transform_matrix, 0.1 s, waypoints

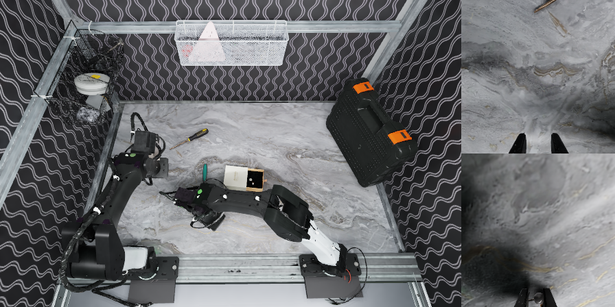R 156 103 13, 0 0 -100, -62 -78 0, 13. L 315 284 131, 40 0 -92, -1 -100 0, 23. Camera -109 36 947, 51 -1 -86, -2 -100 0
right matrix: 0.784 -0.620 0.002 0.156 -0.620 -0.784 -0.003 0.103 0.004 0.001 -1.000 0.013; gripper: 0.013
left matrix: 0.916 -0.008 0.402 0.315 -0.007 -1.000 -0.004 0.284 0.402 0.001 -0.916 0.131; gripper: 0.023

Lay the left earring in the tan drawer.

right matrix: 0.782 -0.623 -0.011 0.153 -0.623 -0.782 -0.016 0.099 0.001 0.020 -1.000 0.010; gripper: 0.001
left matrix: 0.915 -0.013 0.404 0.314 -0.012 -1.000 -0.005 0.285 0.404 0.000 -0.915 0.130; gripper: 0.024
